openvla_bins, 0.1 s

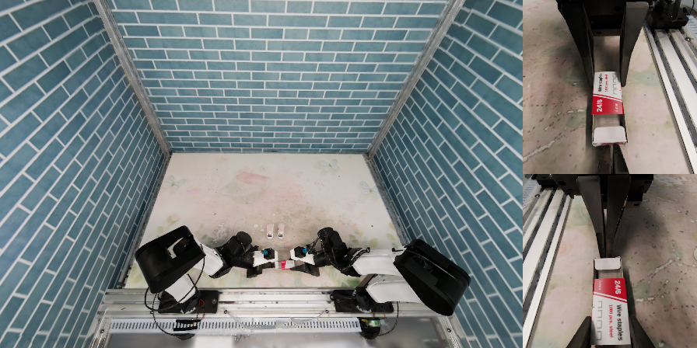R 121 347 825, -85 35 40, -1 -76 65, 31. L 38 351 824, 84 35 41, 0 76 -64, 3. Camera 884, 1 -63 -77

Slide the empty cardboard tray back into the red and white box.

128 129 129 128 128 128 81 128 129 129 128 128 128 8
